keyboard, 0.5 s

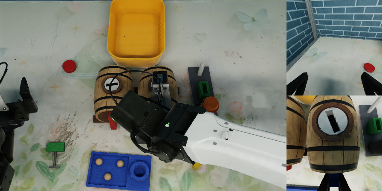R 35 638 270, 2 83 56, 100 -3 1, 14. L -330 608 343, -21 17 96, 98 2 21, 92. Camera 730, 0 89 46, 100 0 0

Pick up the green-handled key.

R> z20
